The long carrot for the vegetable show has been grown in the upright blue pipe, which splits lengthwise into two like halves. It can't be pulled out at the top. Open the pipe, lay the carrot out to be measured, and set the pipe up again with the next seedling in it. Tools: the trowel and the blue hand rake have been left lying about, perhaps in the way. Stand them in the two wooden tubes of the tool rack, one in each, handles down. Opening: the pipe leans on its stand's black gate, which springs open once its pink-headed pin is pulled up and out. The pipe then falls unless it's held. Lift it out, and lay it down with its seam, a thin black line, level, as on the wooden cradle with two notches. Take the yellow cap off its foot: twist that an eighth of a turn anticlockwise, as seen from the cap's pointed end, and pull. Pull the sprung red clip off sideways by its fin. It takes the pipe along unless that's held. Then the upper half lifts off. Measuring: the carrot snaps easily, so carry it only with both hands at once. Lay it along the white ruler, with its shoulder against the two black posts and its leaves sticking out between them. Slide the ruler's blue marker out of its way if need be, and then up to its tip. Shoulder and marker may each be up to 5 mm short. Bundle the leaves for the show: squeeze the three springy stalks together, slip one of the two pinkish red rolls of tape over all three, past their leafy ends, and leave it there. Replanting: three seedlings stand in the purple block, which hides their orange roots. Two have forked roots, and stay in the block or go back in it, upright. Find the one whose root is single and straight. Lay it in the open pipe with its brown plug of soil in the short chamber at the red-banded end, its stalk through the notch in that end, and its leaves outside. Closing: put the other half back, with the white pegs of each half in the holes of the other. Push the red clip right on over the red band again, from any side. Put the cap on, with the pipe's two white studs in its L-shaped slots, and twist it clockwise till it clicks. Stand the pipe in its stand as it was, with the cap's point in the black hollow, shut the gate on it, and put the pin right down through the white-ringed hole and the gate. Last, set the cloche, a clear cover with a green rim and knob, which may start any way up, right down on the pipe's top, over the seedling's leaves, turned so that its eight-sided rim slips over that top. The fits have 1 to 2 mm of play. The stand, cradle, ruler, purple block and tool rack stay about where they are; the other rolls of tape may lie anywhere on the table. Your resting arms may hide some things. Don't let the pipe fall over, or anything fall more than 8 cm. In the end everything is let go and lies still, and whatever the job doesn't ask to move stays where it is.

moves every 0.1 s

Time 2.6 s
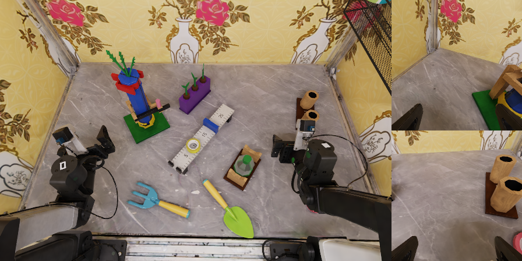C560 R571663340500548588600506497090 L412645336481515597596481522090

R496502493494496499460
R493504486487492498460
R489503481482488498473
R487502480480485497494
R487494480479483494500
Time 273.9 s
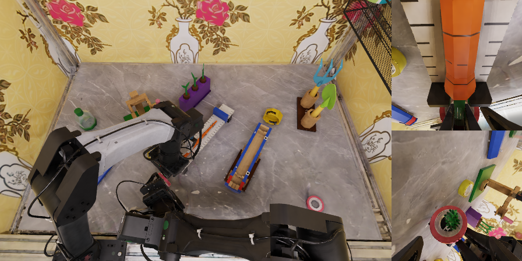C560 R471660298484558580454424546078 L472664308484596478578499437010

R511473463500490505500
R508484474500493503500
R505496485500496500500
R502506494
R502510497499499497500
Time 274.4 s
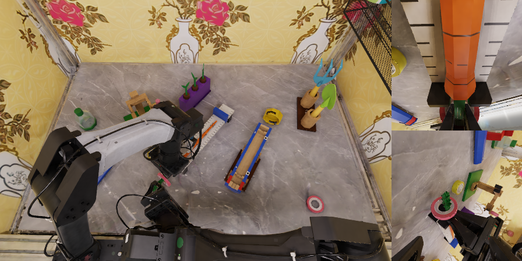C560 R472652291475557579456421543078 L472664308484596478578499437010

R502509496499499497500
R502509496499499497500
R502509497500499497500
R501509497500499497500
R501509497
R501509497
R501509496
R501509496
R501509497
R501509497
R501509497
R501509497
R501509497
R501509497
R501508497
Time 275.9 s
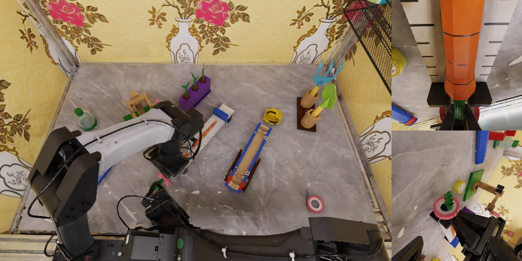C560 R473653291476557578455422543078 L472664308484596478578499437010

R500506498
R500503499
hold
hold
R500501500500500500460 L500500500501500499540
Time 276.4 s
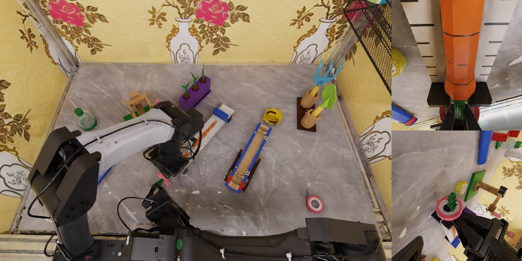C560 R473654291476557578454422543068 L472664308484596478578499437018

R500501500500500500460 L500500500500500499540
R500501500500500500460 L500500500500500499537
R500501500500500500461 L500500500500500500515
R499500500500500500471 L500500500501500500508
R499500500500500500494
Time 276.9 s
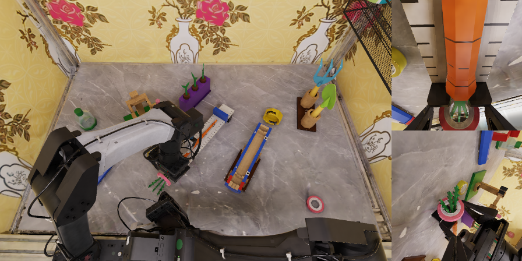C560 R473654291476557578454422543000 L472664308484596478578499437063

hold
hold
hold
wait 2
L500495501502500498500
L501490501503500497500
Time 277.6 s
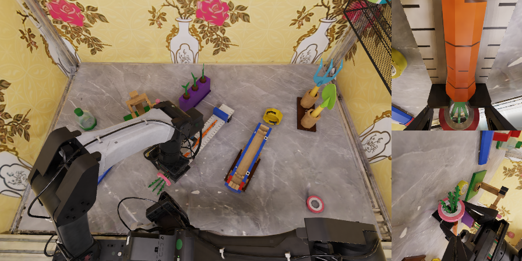C560 R473655291476557578454422543000 L473664309484597479578499437063

L503477504508500493500
L505465506512500489500
R501503498498499498500 L496456504513499487500
R504506496496498496500 L487455500512498487500
R505509494495497495500 L481463497509498489500
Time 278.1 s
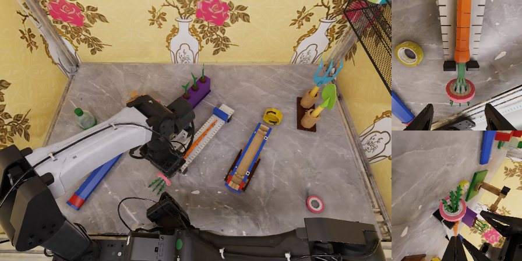C560 R473655290477558578453423543000 L472652310496600492579498438063

R513500497492499496500 L477467498509498489500
R521491501489501498500 L476469499509499488500
R527482505488503500500 L475468500510499487500
R532471510486506505500 L480472502510500487500
R535467514485508507500 L484479502509501489500
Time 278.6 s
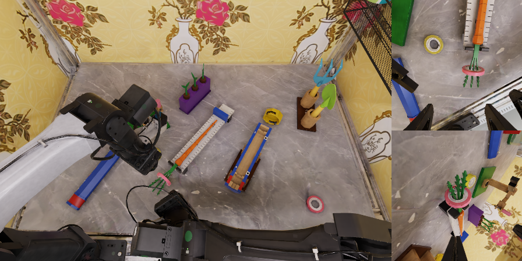C560 R481651292480566572453429552000 L460638310511599506582494443063

R536471513485508507500 L488487502508502491500
R531479512486507506500 L486487503509501490500
R524486511487507507500 L483484504511501489500
R519490512487507507500 L480484506513501488500
R517489513487508508500 L480488506514502488500
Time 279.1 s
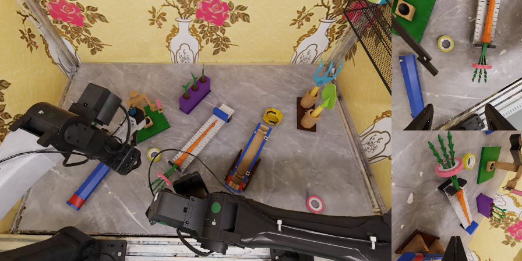C560 R490644298483573566464433565000 L451633310520597515583492445063

R518486519486511512500 L480493506513503488500
R519483525485514515500 L481494506514503488500
R520483530484516517500 L481496508515504488500
R519485531483516518500 L481499508517504488500
R516487530483515519500 L480501509517504489500
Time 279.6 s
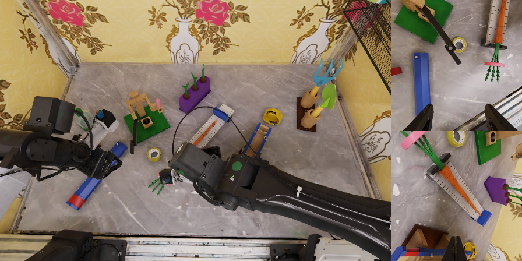C560 R500642310487581557487442580000 L438634310529591528585488449063

R514487530483515520500 L480501510518505490500
R506488518488509516500 L491497511515507492500
R501489520490507517500 L493501510514507494500
R498492524490507518500 L492505509514506495500
R497492525492507517500 L489507508512504495500
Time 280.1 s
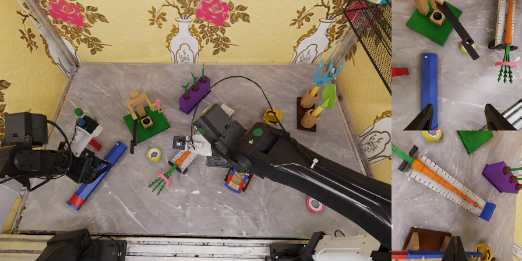C560 R506640321481586548512454588000 L429638311536585538585487449063

R499493533492509518500 L487507508513504496500
R498494535493508519500 L486507510514504496500
R496494533493507519500 L487508508513504496500
R499496536493507519500 L488509508513504497500
R499498537493507519500 L489510508513505497500
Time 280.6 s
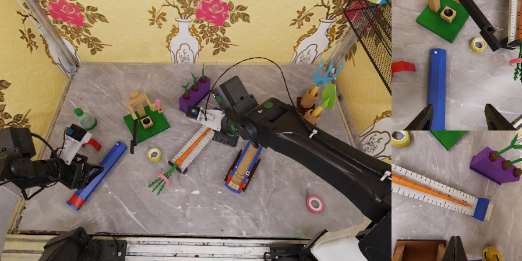C560 R511642337475587543534467588000 L421645311538580546586487451063

R498498534494506518500 L489510508512504497500
R498501535494506518500 L488512507511504497500
R499503537495506518500 L488512508512504497500
R499502536496506517500 L488512507511503497500
R500504537495506517500 L489513506510503497500
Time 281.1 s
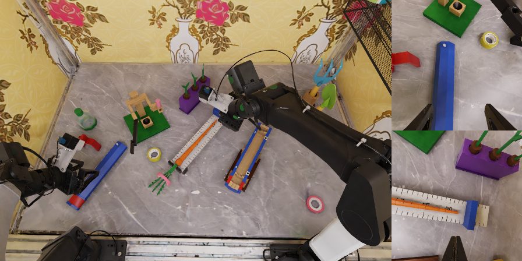C560 R515647351468587538549480585000 L414653310540577550587485453063

R500503537495506518500 L489513505510503497500
R499502536496506517500 L490514504509503497500
R497498524498504514500 L494507504509504498500
R497497519498503512500 L496504505509504498500
R497496516498502511500 L496503505508503499500
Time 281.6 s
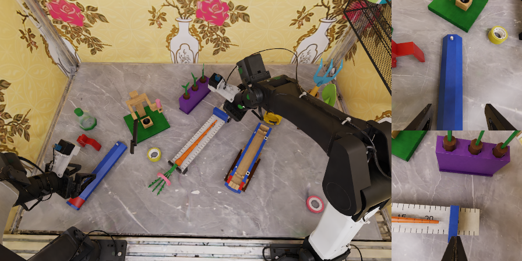C560 R519652360463585536558491581000 L410659310542574552587485453063

R498497518498503510500 L497505504507502498500
R501499517498503508500 L498505503506502498500
R502499514498503507500 L498502504506502498500
R500497512499502507500 L499501504506502498500
R499496510499501507500 L499501504506502497500
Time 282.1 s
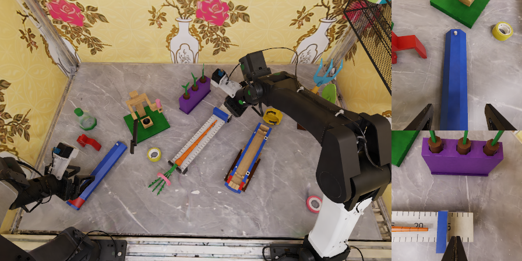C560 R520654365461585536563496578000 L408662309542573553587485453063

R499497510499501507500 L500501503506502497500
R500497510499501507500 L500501503506501497500
R500497509499501506500 L501500503506501498500
R498495507499500506500 L502498504505502498500
R497493505500499506500 L502497504505502498500
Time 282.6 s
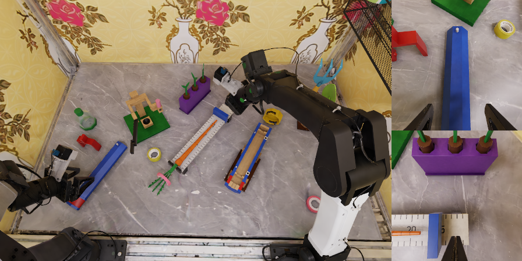C560 R521656368460585535565499576000 L407664309543573554587484453063

R496493502500499505500 L502496504505502498500
R497494501500499505500 L502495505505501498500
R497494501500499505500 L502495505505501498500
R498494502500499505500 L502495505505501498500
R497494501500499505500 L502495505505501498500
R497494501500498505500 L502495505505501498500
R497494502500498505500 L502495505505501498500
R497494501500498504500 L503495505505501498500
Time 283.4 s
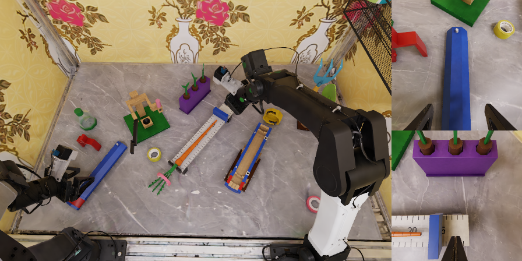C560 R521655368460584535565499576000 L407664309543572554586485452063

R498494502500499504500 L502496504504501498500
R498494502500499504500 L502498502503501498500
R498494502500499504500 L501499501
R498494502500499504500 L501499501
R498494502500499504500 L501499501
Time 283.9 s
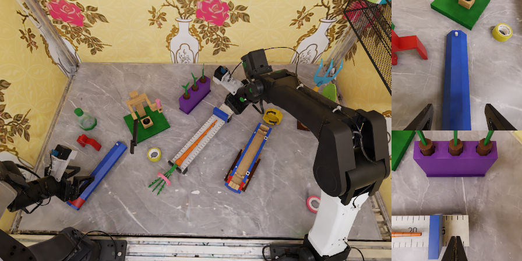C560 R521655368459584535565500576000 L407663309544570556586484451063

R498495501500499504500 L501498501
R498497500500499503500 L501499501
R498499500 L501499501
R498499500 L501499501
L501499501
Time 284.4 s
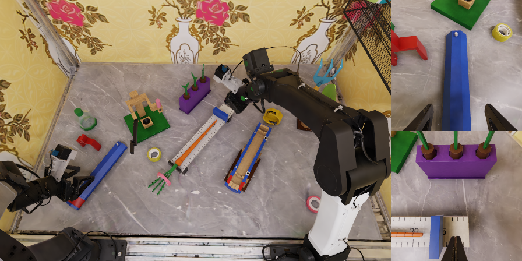C560 R520654368457583535565501576000 L407663309544570556586484451063

L501499501
L501499501
hold
hold
hold
R500508500499500500500 L497499506506500505500
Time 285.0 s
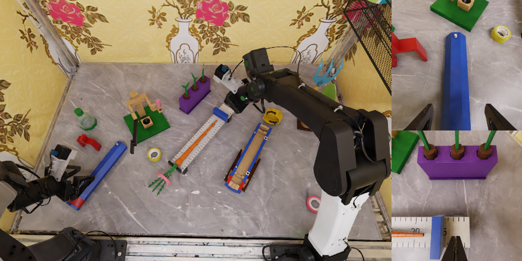C560 R520654368456583535564502577000 L407663310545569556586485450063

R501517500497500499500 L494498512511500509500
R500524499495500498500 L496498512512499511500
R500529497494500498500 L497497511511499511500
R497522493495499498500 L499498509510499510500
R494513490497498498500 L499500507508498509500
